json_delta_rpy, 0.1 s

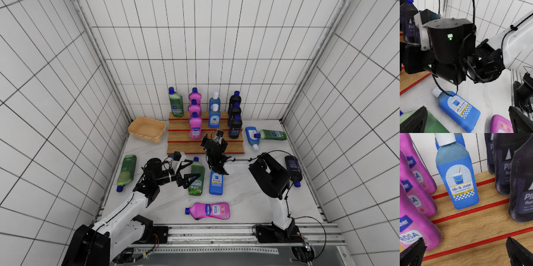R 466 -30 147, 97 -10 -21, -15 -96 -25, 92. L 229 85 215, 37 -91 -16, -86 -40 32, 91. Camera -120 54 889, 64 0 -76, 0 -100 -1

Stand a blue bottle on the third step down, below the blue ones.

{"right": {"position": {"x": -0.4, "y": -14.5, "z": 0.7}, "rotation": {"roll": 1.8, "pitch": 1.3, "yaw": -1.4}}, "left": {"position": {"x": 2.8, "y": -5.7, "z": -7.3}, "rotation": {"roll": 2.6, "pitch": 2.9, "yaw": 1.4}, "grip": 1.00}}
